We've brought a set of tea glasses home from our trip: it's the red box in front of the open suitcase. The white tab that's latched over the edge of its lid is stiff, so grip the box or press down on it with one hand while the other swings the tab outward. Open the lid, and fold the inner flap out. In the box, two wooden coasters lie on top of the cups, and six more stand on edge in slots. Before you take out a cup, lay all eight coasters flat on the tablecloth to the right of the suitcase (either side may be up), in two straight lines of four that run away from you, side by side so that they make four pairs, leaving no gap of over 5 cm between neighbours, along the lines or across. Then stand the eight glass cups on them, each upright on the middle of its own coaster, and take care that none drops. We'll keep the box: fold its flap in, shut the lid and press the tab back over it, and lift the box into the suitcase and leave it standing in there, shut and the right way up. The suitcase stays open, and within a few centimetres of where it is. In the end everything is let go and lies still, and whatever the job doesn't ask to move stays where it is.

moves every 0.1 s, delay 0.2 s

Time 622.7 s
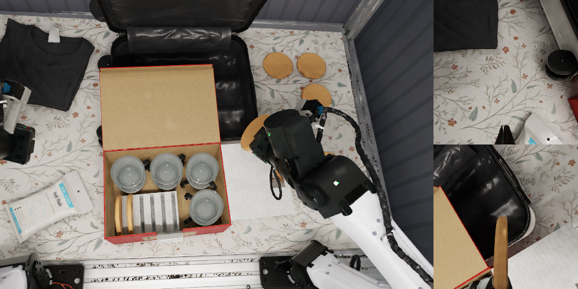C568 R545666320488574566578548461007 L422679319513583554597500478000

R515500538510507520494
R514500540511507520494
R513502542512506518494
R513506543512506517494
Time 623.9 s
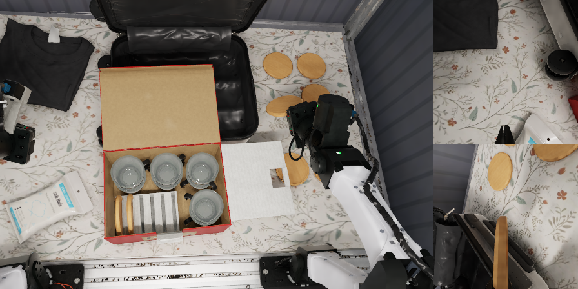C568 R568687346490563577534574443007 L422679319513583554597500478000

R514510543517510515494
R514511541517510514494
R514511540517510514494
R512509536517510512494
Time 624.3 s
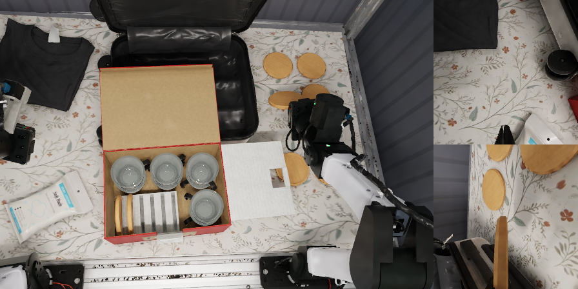C568 R573698355494559580518580443007 L422679319513583554597500478000

R509500529516507509494
R506498523514504506494
R505498520513502504494
R504502517511501502494
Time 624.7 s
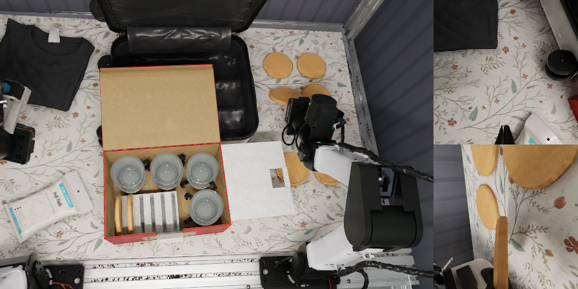C568 R576706363496555584504584445007 L422679319513583554597500478000

R503504515509500501494
R503500514509500501494
R503494512509500501494
R503494511509500501494
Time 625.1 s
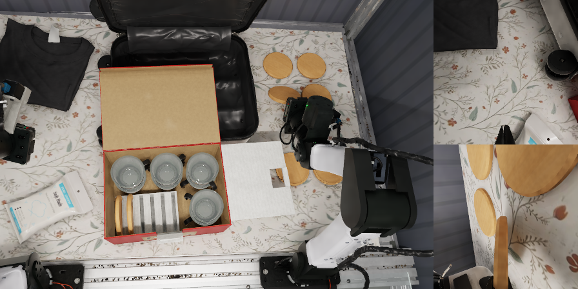C568 R576711365497553585502585447007 L422679319513583554597500478000

R503494511509500501494
R503498510508500501494
R503500509507499500494
R503500508507499500494
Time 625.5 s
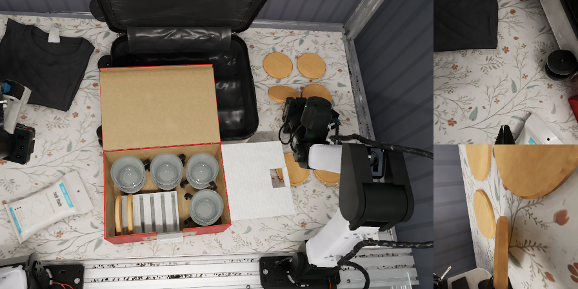C568 R576712367497551586501586449007 L422679319513583554597500478000

R503500506506499500494
R503499505505499500494
R502499504504499500494
R502499504504499500494
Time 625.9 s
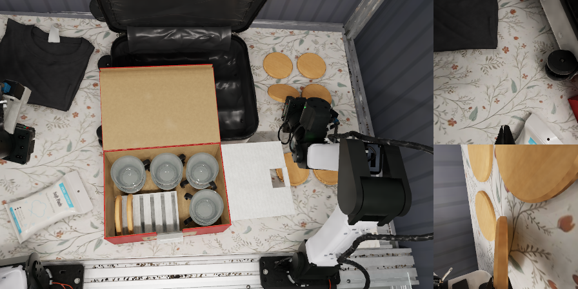C568 R576713368497549587501587451007 L422679319513583554597500478000

R502499504504499500494
R502499504504499500494
R502499503503499500494
R500498502
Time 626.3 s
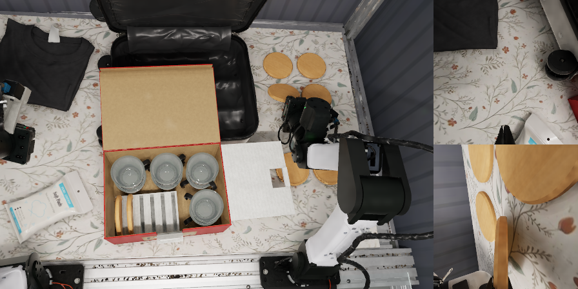C568 R577713368497548588501588452007 L422679319513583554597500478000

R499498501
R498498501
R498498501
R499498500
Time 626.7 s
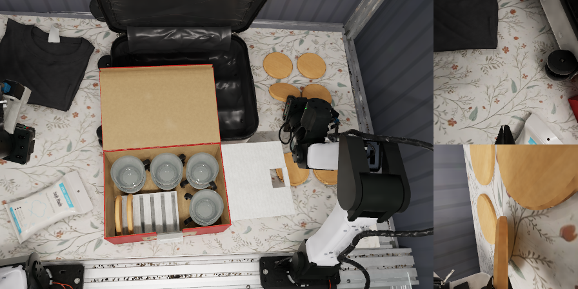C568 R577713369497547588501588453007 L422679319513583554597500478000

R499498500
hold
hold
R500498500501500500539
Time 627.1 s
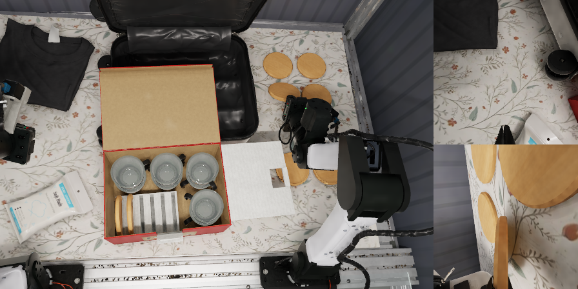C568 R577713369496547588502589453007 L422679319513583554597500478000

R500499500501500500539
R500499500500500500527
hold
hold
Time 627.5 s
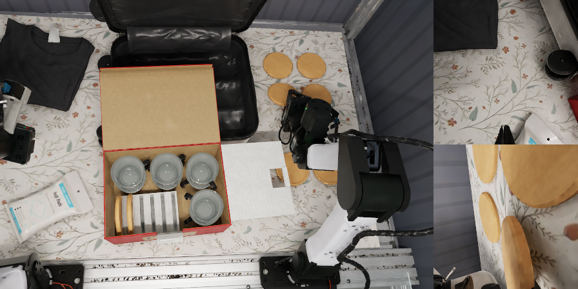C568 R577712369496546589502589454044 L422679319513583554597500478000

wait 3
R500500488
R501500476
R501487471
R501468478503500500500
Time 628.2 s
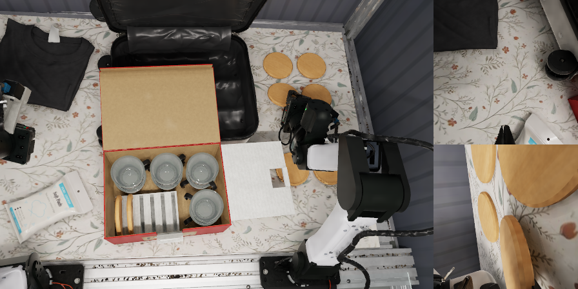C568 R577714367496547588502588453045 L422679319513583554597500478000

R499452488505500500500
R496454488
R490469483496495496500
R486482480491490491500
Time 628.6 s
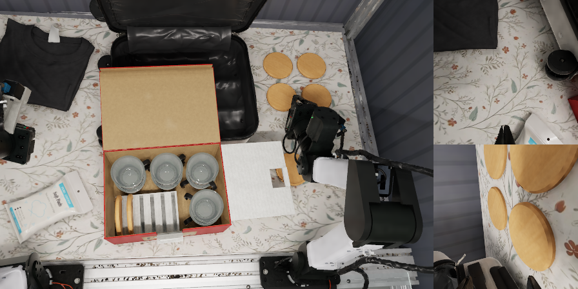C568 R577703360496543590501590457045 L422679319513583554597500478000

R478487477488485487500
R470485476487481484500
R467480475488480483500
R467479473488479482500
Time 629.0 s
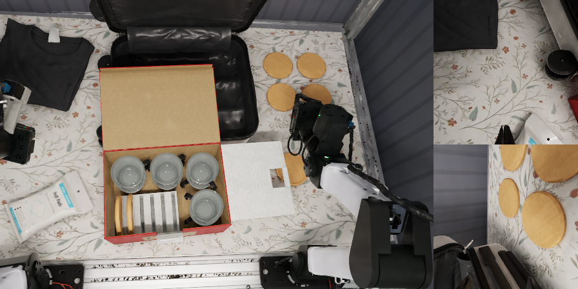C568 R574694355493547588512588454045 L422679319513583554597500478000

R468482471487479482500
R469485470487480481500
R468487468487480481500
R468488467487481481500
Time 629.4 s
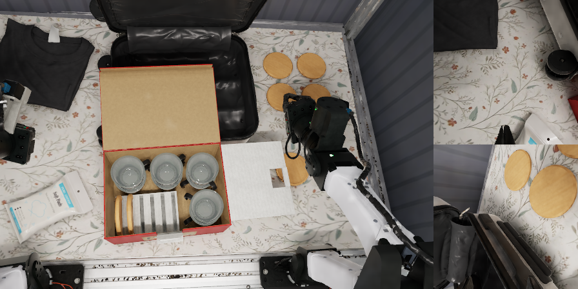C568 R564685348484555582536580453045 L422679319513583554597500478000

R470491467488483482500
R472492467489485482500
R472495466490486483500
R473495466491488483500
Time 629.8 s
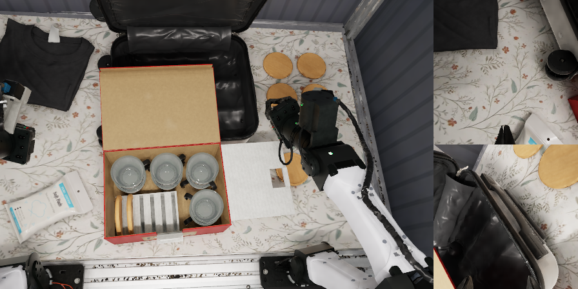C568 R552679340476565572559568457045 L422679319513583554597500478000

R473496467492489484500
R474496468493490484500
R475498470494492485500
R475502472495493485500
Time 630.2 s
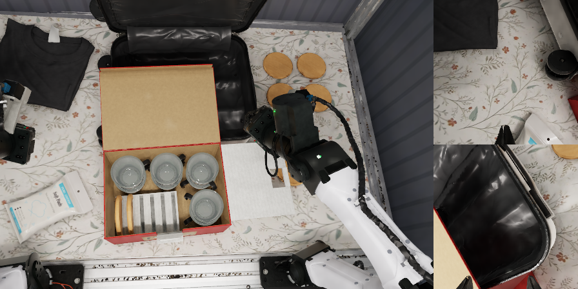C568 R540678330474574562575556464045 L422679319513583554597500478000

R475506473495494486500
R476508474495495487500
R476506475496497488500
R475506476496497489500
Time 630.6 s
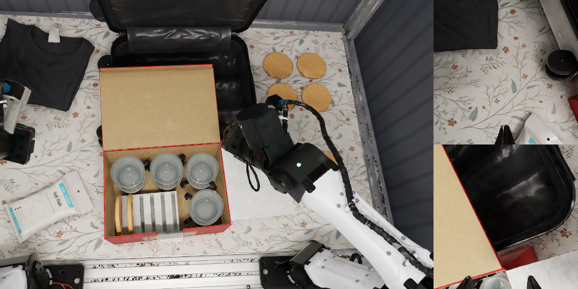C568 R528678321475579556586545474045 L422679319513583554597500478000

R475506476497498489500
R476506476497498489500
R476506476497498489500
R475506477498497488500
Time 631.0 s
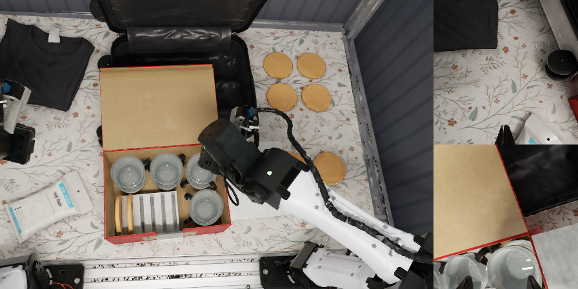C568 R516680312477584550592536482045 L422679319513583554597500478000

R475506477498497488500
R476506476498497488500
R477506476498497488500
R477506476498497488500
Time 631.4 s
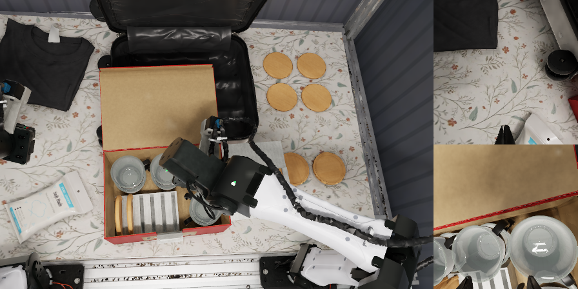C568 R504682304480587545596527490045 L422679319513583554597500478000

R477507476498497487500
R478508476499496487500
R479508476499496487500
R480508476499495486500
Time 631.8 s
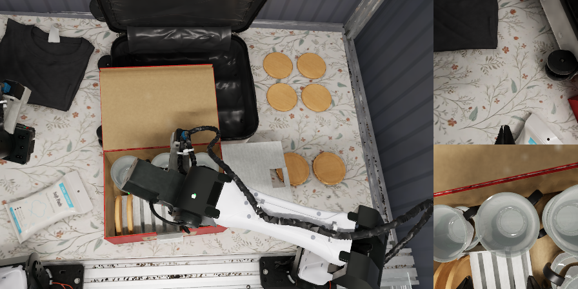C568 R492684295483590541598520498045 L422679319513583554597500478000

R491505485500498489500
R493505486500498489500
R496505487500499489500
R491505485500498489500
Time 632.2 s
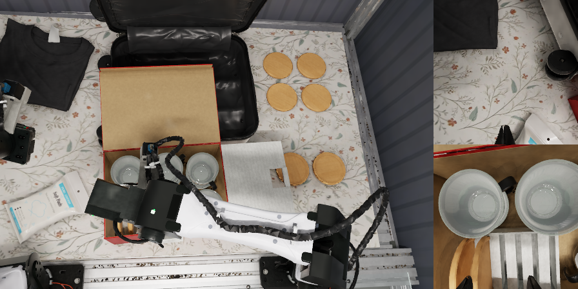C568 R482686288485592537599513506045 L422679319513583554597500478000

R497506488500499490500
R502506490500500490500
R504504492500500490500
R502504491500500491500
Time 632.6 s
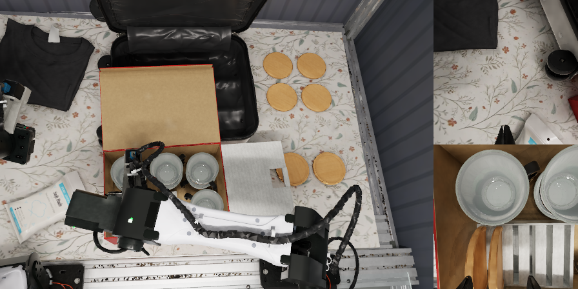C568 R476687284488593536599509510045 L422679319513583554597500478000

R502505490500499491500
R504506491500500491500
R504505492500500492500
R504505492500500492500
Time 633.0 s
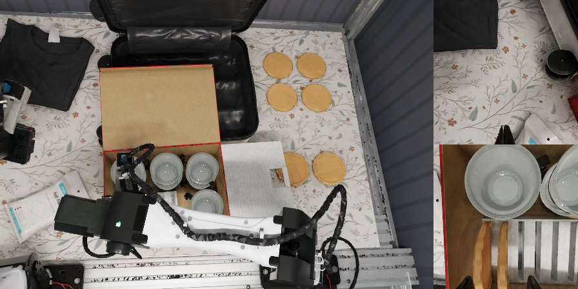C568 R474687282490593535599506512045 L422679319513583554597500478000

R504505492500500492500
R506505493500500493500
R509505495500501493500
R511504496500501493500
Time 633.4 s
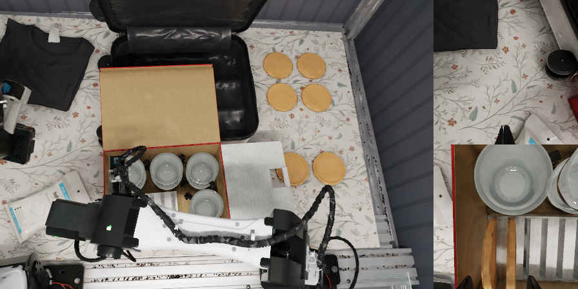C568 R471687281491593535599505513045 L422679319513583554597500478000

R511504496500501493500
R510504496501501494500
R509504496501501494500
R508503497501501495500
